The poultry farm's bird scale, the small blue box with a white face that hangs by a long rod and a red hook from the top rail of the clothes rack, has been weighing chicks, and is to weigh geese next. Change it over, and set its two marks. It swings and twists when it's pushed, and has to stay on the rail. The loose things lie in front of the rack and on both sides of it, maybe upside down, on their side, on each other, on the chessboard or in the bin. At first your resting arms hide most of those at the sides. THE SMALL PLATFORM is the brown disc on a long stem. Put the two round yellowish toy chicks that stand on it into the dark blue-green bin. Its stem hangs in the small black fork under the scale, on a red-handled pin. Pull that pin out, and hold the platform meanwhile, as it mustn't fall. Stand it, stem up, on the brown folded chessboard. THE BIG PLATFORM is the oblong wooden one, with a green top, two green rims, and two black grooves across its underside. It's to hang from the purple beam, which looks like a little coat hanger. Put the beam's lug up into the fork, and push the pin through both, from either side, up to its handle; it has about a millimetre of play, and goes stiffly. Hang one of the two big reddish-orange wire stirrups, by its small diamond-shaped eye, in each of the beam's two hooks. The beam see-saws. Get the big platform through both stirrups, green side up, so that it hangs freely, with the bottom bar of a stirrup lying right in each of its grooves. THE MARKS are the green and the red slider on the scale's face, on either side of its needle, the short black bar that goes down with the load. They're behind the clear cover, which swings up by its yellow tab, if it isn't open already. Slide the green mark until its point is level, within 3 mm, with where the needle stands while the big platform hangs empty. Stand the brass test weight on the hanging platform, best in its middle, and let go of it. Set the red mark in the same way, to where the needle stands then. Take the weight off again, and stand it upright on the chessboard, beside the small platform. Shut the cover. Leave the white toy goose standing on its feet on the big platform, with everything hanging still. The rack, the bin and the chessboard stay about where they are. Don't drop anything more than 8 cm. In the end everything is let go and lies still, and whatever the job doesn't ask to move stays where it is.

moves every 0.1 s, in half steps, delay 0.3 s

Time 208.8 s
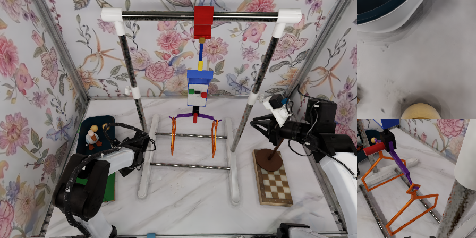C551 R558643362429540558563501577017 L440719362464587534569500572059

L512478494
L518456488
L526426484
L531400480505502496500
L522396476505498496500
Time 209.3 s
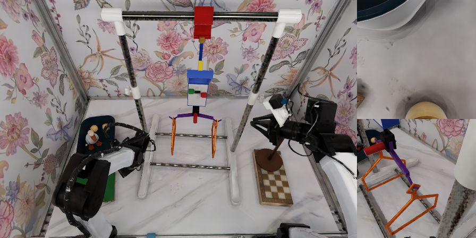C551 R558643362429540558563501577017 L439719361463587532569503572059

L509406470501494498500
L487440459497484500500
L473466452496476502500
L463482448496472502495
L459486450499470502495
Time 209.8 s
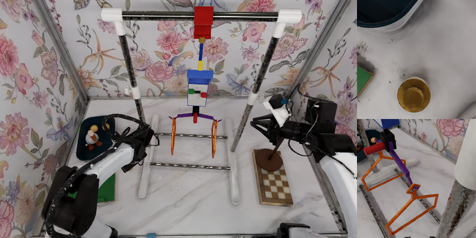C551 R558643362429540558563501577017 L445702359466587535569499572059

L458486451502468501494
L452490450502466501500
L453494448502466501500
L453494448502466501500
L455494449500466503495
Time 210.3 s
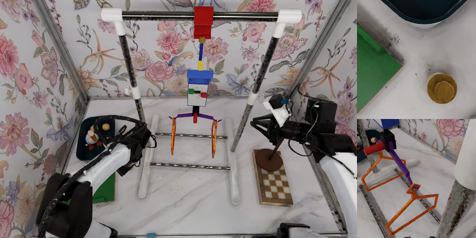C551 R558643362429540558563501577017 L441699353461588528559500580054

L455494449500466503495
L455494449499466502495
L454496446499468502500
L456494445499468502500
L457496443499468502500
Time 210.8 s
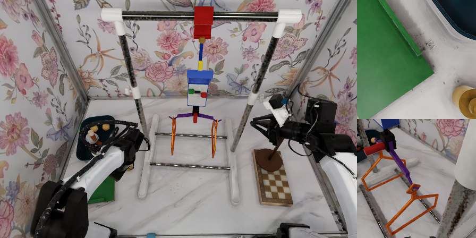C551 R558643362429540558563501577017 L433699346456588521542500591048

L457496446499468502495
L457496446499468502495
L458496444499468502494
L458496444498468503500
L461496444498468503500
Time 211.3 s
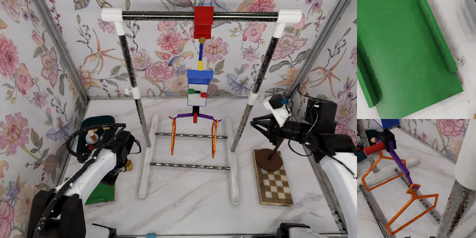C551 R558643362429540558563501577017 L425698338453588511521499598043

L461496444496470502500
L472498456496478502500
L474498457496480502495
L477498460496482502495
L475498458496482502500
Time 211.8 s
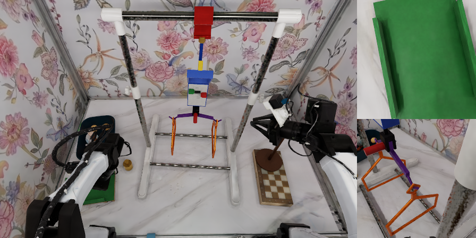C551 R558643362429540558563501577017 L419697332452588503504499600039

L482498463497486500500
L484498467497488500500
L486500468496488502500
L484500467496488502500
L485500465496488502500
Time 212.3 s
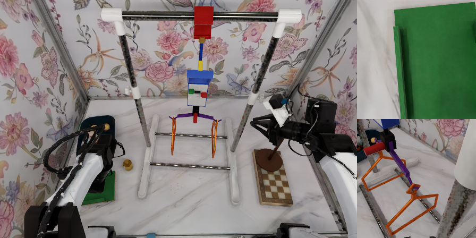C551 R558643362429540558563501577017 L414697328452588497492499600035

L485500465497488500500
L491498472497492500500
L494498477496494502500
L498500479
L497500481
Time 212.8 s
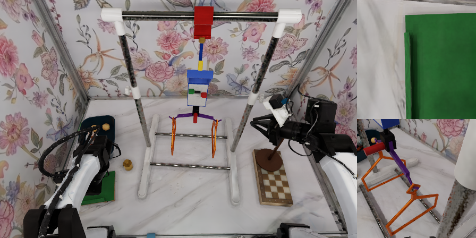C551 R558643362429540558563501577017 L412697325452588494485499599035

L498500482
L498500482
L497500483
L498500489
L499500494
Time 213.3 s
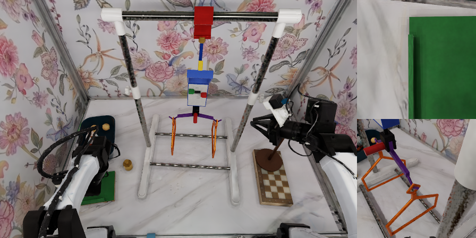C551 R558643362429540558563501577017 L412697324452587493484499599035

hold
hold
hold
hold
L493524500
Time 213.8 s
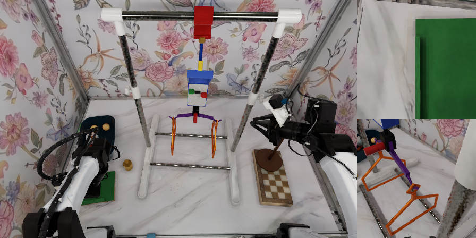C551 R558643362429540558563501577017 L412697322451587491483501599035

L488550499
L484568501
L485568514506506499500
L486558524507506500500
L486550527507508500500
L489538526507508500500
L491532523507506500500
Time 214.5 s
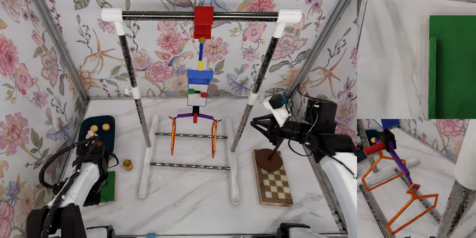C551 R558643362429540558563501577017 L410705318452587487481503598035

L492526521506506499500
L494524520504506501500
L493524517503506500500
L494524515
L494524515
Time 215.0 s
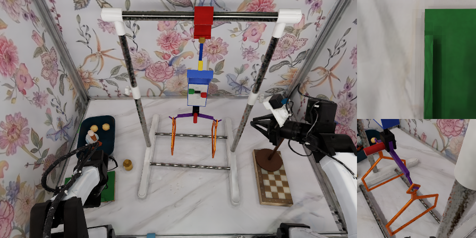C551 R558643362429540558563501577017 L408713319452587490481501598035

L496520517
L497514515
L498508513
L499506512
L499506512
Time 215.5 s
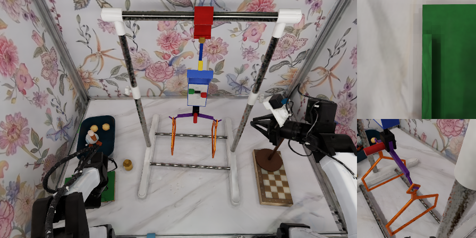C551 R558643362429540558563501577017 L407717320452587490482501598035

L499506509
L500504507
L499502504
hold
hold
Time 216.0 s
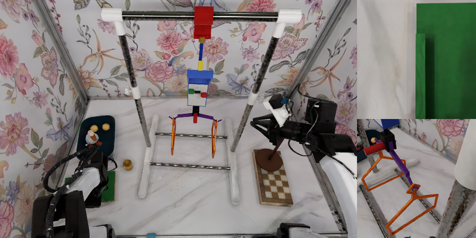C551 R558643362429540558563501577017 L407717321452587492483500599035

hold
hold
L502500501500498500465
L502500501500498500465
L502500501500498500487
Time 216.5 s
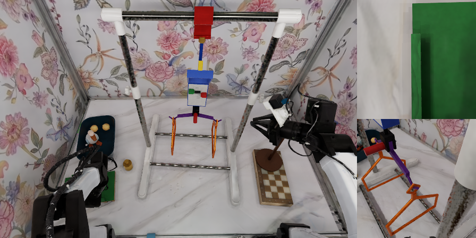C551 R558643362429540558563501577017 L407717321452587492484500599035

L502500501500500500494
L502500501500500500494
L502500501500500500494
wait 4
R491506489506498495500 L500474500
R480514479512498489500 L500448500
R476518471517498485500 L503420500500502500494
R476514471520500482500 L504400505504506501494
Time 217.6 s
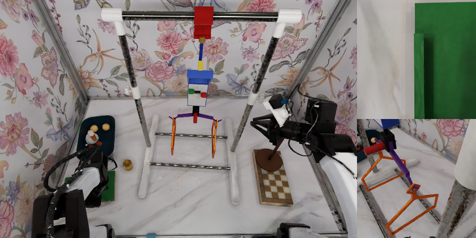C551 R558643362429540558563501577016 L407717321452587492484500599007

R482508480521502483500 L506396502506508502494
R481512482523502482500 L514422498502516501494
R479518481525502478500 L522448493500524500494
R477520477526502477505 L526468494499532502494
R477518477529504476505 L529474501503536502494
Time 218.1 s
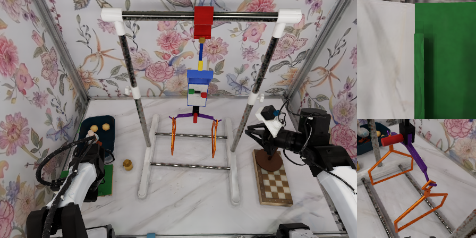C551 R553646355429540558560491579016 L407704323451587494485498599007

R479518478529504476505 L529478503506538502494
R479518481529506476500 L530482502506538502494
R483516483529508476500 L529484501503536502494
R483516483529508476500 L528484502503534502494
R484516484530510477500 L529486503503534502494
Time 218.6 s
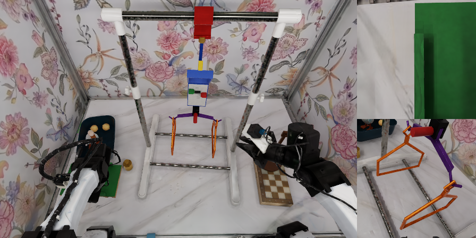C551 R545651347431541560554473580022 L413699322451587504506498600007

R485514487530510477500 L531486505506536502494
R485514487530510477506 L532484503506538502494
R486512488532510478506 L533484506506536502494
R485512487531512480505 L531484505504534501494
R486510488531512480500 L531486505503534502494
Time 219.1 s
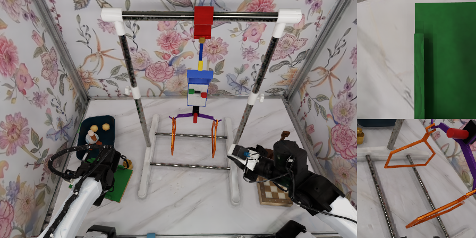C551 R538656339435542563545455577023 L419697323453587516528497596007

R485506490533512481500 L533484506504534501494
R487504491533514481500 L534484507504536501494
R486506488533514481500 L536482508504536501494
R486504488533512484500 L538480509504536501494
R485508490531514483506 L539480510506534499494
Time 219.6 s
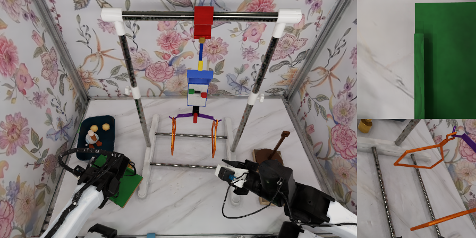C551 R531661331438541566534438570029 L426695323457586526550498587007

R484508489531514483506 L538478512507534497494
R480506486530512485505 L540474513508532496494
R482506487532512486500 L540470516508534496494
R482504487531512487500 L546468518508536496494
R481504485531512487500 L548468519508536496494
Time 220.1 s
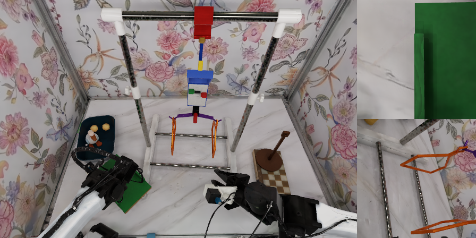C551 R525665323441538571522423560035 L432695323462586533568502574007

R481502482531510487500 L550468520509536494494
R481502482531510487500 L548468519509536494494
R481504482529510486505 L547470520509536494494
R479506481529510486505 L548468521509534494494
R480504479528508488505 L553468525507536493494
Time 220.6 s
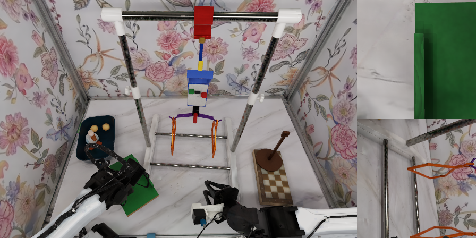C551 R518671317444535576509412547036 L439693323469587539582503557007

R479500478530508489500 L557466527508536491494
R477498477530508489500 L558468528508538491494
R474498475530506489500 L561468528510540490494
R473494476527506489500 L561466528510540490494
R472486478526506494500 L561466528511538488494
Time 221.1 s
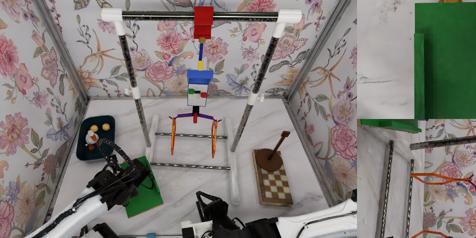C551 R512676310447531579495406533042 L446691324476588542592506538007

R482476487519508501500 L562466531511538488494
R492474497514508505500 L562466531511538488494
R499470504509510508500 L563464532509540487494
R499472504507508507500 L568462532509542487494
R499476504504508508500 L568460532510542485494
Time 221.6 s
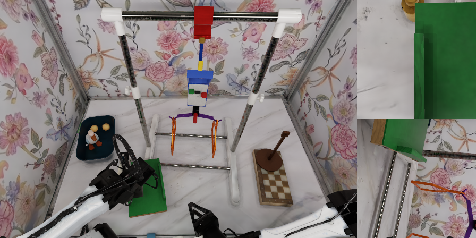C551 R507680304449526582484403520042 L452690326485589544598508517007

R500478503505508506500 L568462532510542485494
R499482502504506505500 L566462531510542485494
R500490503502504504500 L566462531510540485494
L566460534511542484494
L568458535511542484494
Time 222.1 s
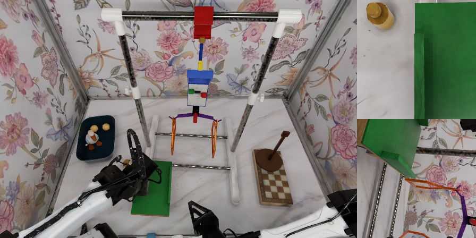C551 R507678305450523584487403519042 L459689328495590543600508495007

L570456536513544482494
L569456538513542482494
L567456537513542482494
L564456537513540482494
L564456537514542480494
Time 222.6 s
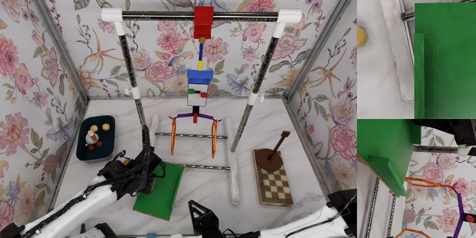C551 R507676305451521585488402518042 L467688331505592540596507472007

L566454538514542480494
L567454540514544480494
L570452539514544480494
L569452538515544479494
L564452537515542479494
